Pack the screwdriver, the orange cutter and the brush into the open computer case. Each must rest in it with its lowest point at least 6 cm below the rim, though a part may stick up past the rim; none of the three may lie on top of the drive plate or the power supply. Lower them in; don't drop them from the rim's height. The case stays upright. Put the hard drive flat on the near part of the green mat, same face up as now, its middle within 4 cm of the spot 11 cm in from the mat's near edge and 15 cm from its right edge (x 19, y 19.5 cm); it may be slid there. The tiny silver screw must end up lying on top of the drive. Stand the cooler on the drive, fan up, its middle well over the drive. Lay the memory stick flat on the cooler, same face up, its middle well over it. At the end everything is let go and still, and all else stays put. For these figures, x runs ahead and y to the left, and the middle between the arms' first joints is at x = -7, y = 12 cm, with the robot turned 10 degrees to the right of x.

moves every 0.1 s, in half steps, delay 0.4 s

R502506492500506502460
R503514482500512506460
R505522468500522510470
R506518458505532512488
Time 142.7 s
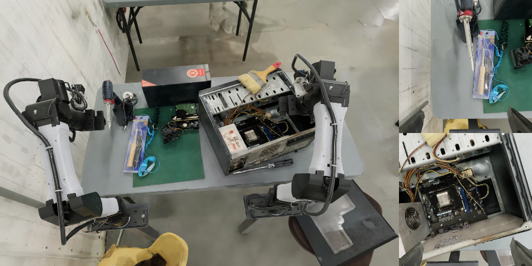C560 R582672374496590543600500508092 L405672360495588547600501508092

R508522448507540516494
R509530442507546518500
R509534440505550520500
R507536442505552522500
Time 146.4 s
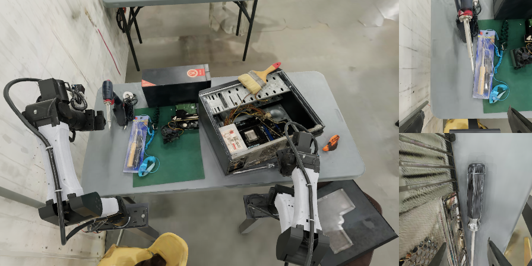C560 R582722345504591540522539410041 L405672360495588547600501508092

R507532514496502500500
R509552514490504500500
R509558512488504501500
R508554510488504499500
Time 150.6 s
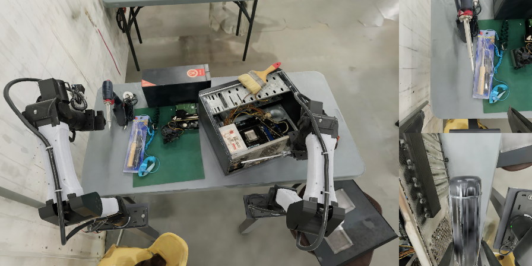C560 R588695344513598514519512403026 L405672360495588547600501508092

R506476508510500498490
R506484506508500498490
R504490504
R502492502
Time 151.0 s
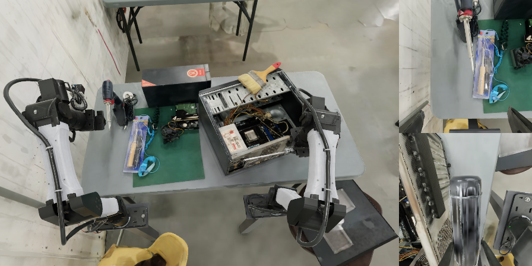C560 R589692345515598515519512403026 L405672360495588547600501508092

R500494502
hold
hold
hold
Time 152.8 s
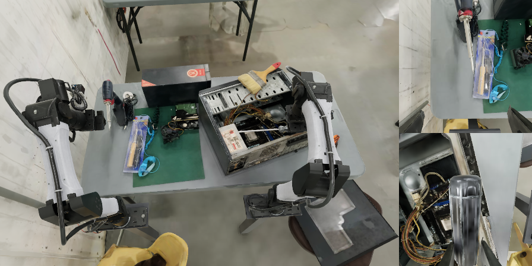C560 R586689366515598513504513401026 L405672360495588547600501508092

R474562547494510500490
R475576533494504500490
R475588523492498500490
R476596507488496499490
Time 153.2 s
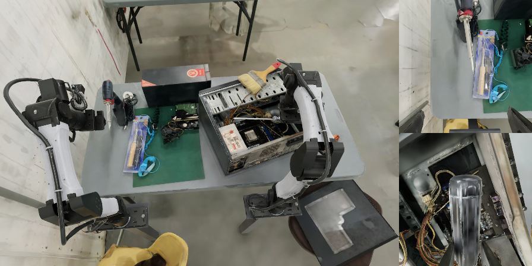C560 R583693379515598511495512401026 L405672360495588547600501508092

R476604501484492499490
R476608499486492499490
R476606495486490499490
R479602489484490497490
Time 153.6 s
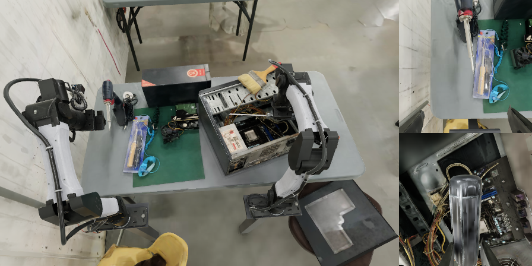C560 R580702387514598515494516401026 L405672360495588547600501508092

R483592485484492497490
R487582483486492497490
R491562478486494497490
R491556476486494499490
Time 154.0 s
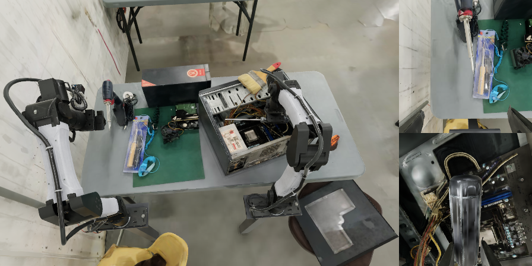C560 R577716391514598515498516401026 L405672360495588547600501508092

R493556478488496499490
R493558476488496499490
R493556474486496499490
R493548474486496499490
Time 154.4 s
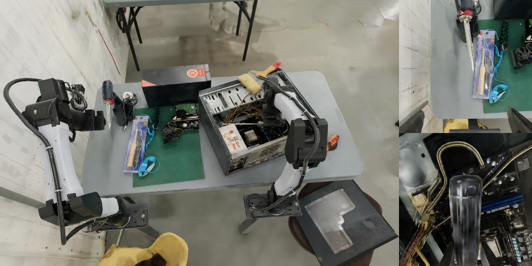C560 R576724392514598514500514401026 L405672360495588547600501508092

R493546476488496499490
R493548476488498499490
R493550474488498499490
R493548474486498499490
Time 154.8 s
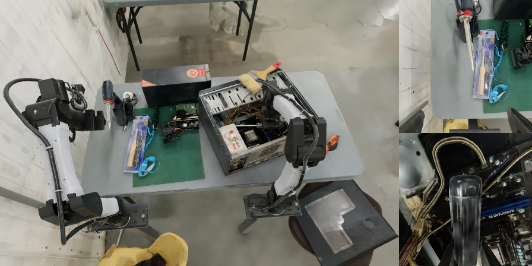C560 R576728392514598514500514401026 L405672360495588547600501508092

R493540472486498499490
R493534474488498499490
R493532476490498498490
R493532476490498498490
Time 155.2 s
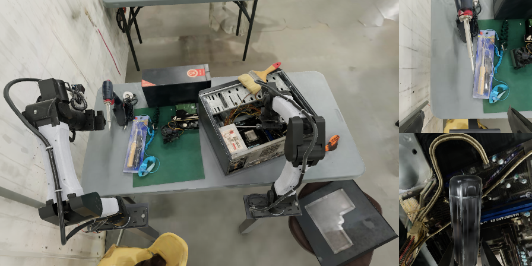C560 R576730392514598514501514401026 L405672360495588547600501508092

R493530474488498499490
R493524480490498498490
R495514488494498498490
R500506492
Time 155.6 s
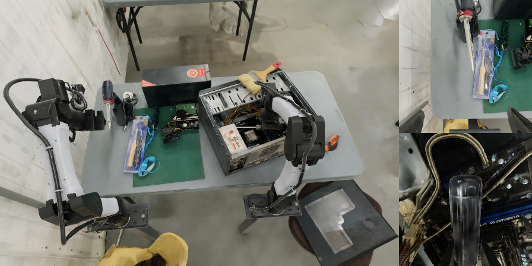C560 R576732392514598514501514401026 L405672360495588547600501508092

R502502496
hold
hold
R500502498500500500536
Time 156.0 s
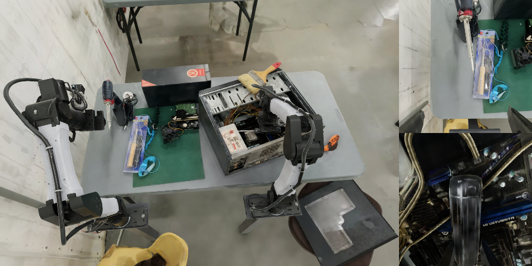C560 R575735389514598510502510400026 L405672360495588547600501508092

R500502498500500500536
R500500498500500500527
hold
hold
hold
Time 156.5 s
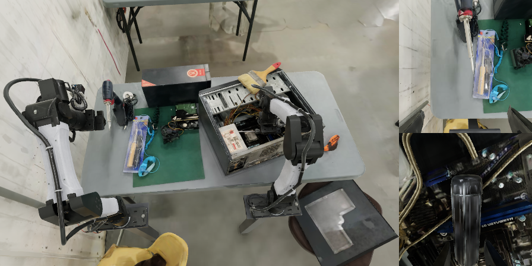C560 R575735389515598510502509400047 L405672360495588547600501508092

R498472500
R498442500
R506398498502492498500
R512360507510482496500
R518340505514474493500
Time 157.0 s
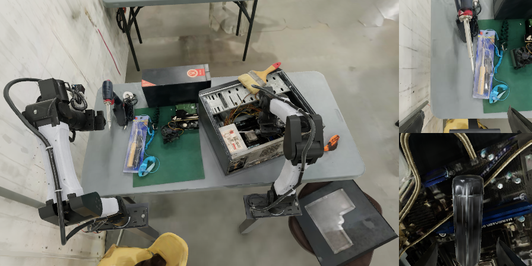C560 R575735388515598509502508400061 L405672360495588547600501508092

R524338501514468491500
R540348498512466489500
R554356496510464490500
R574386499508468494500
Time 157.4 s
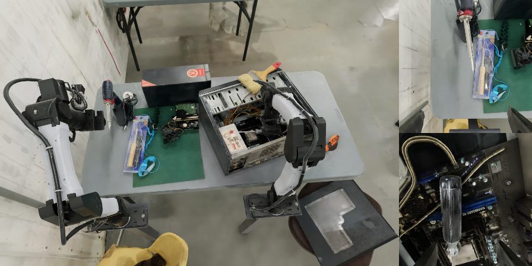C560 R576723383516599501507500400061 L405672360495588547600501508092

R582412502508470496500
R584432502506470498500
R556450502506476498500
R556464506506476502500
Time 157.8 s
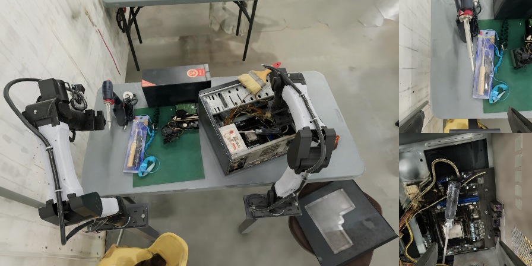C560 R581701381519598504523499403061 L405672360495588547600501508092

R566472505504478504500
R584472506504478504500
R558478507502482504500
R556486510500480506500
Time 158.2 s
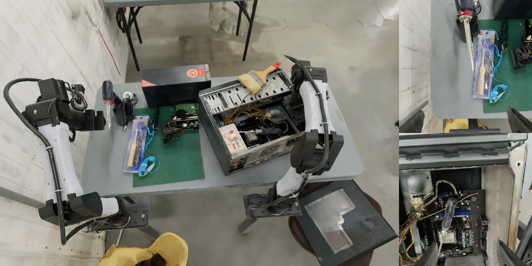C560 R594694380520598506533499405061 L405672360495588547600501508092

R565488511502480508500
R583486512504480508500
R558486509504482506500
R556490510504480506500
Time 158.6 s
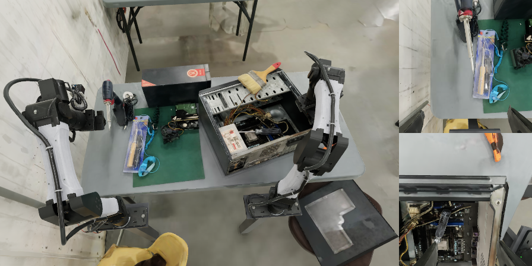C560 R605692379519598506539498408061 L405672360495588547600501508092

R564492509504478506500
R583496510504478506500
R560496507504482504500
R554508506504478504500
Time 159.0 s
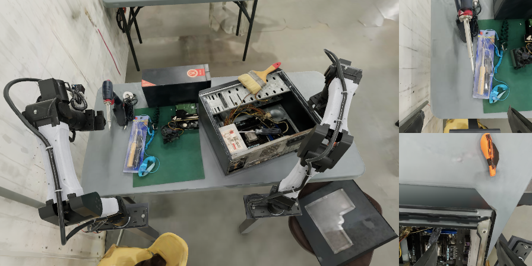C560 R617692380516599506544498410061 L405672360495588547600501508092

R558516505506478504500
R574526507506476504500
R556518506506482504500
R546526504506480502500
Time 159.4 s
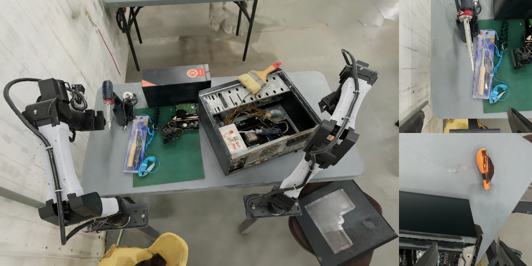C560 R628693379513599505551498414061 L405672360495588547600501508092

R546534504510478500500
R546552496506478502500
R532546489500482506500
R524542493502484506500
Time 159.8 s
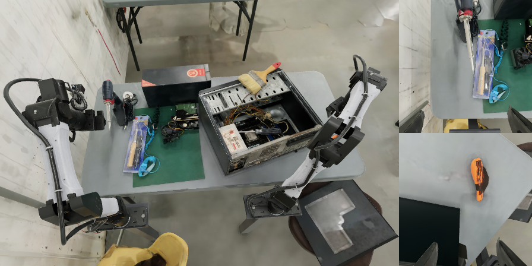C560 R637699378512599505557497418061 L405672360495588547600501508092

R522540499504484504500
R520540495502488506500
R518536493502490506500
R516530497502490504500
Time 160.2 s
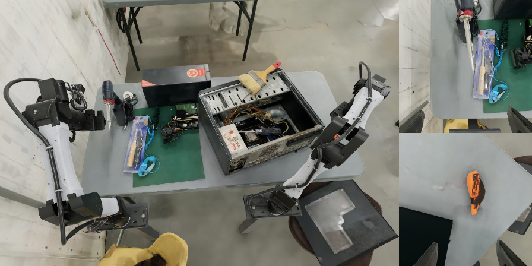C560 R644705377513599508564498423061 L405672360495588547600501508092

R512526497504492504500
R512522499504494506500
R512522497504494506500
R512520499504494504500
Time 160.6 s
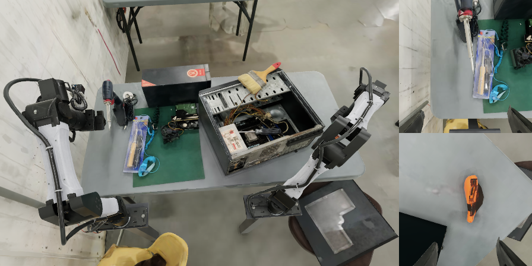C560 R647711376512599508569498427061 L405672360495588547600501508092

R512522499504494504500
R508518500504496506500
R506512500504498506500
R504508502504500506500
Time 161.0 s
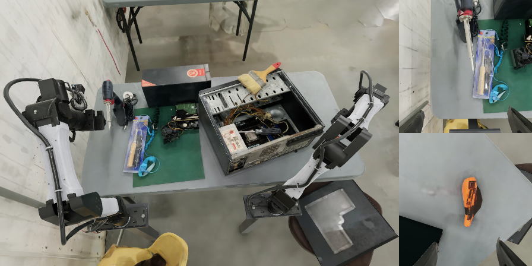C560 R649714376512599509570498429061 L405672360495588547600501508092

R504508504504500506500
R504508504504500506500
R504506504504500504500
R504502504
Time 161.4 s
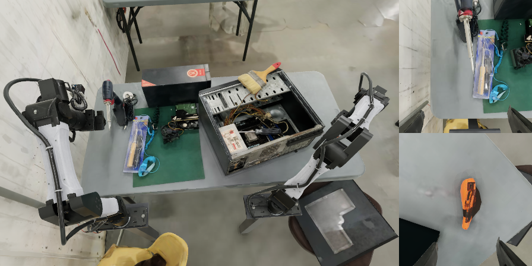C560 R649715376512599509572497430061 L405672360495588547600501508092

R504498504
hold
hold
hold
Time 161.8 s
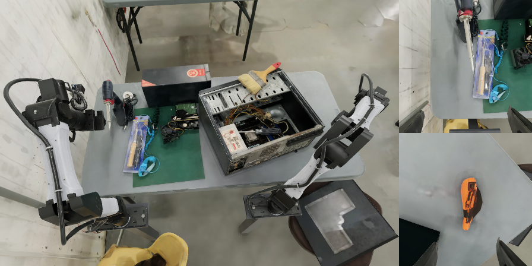C560 R649716376510599509572499430061 L405672360495588547600501508092

hold
R506514504
R512528505500504500500
R514554505498506502500
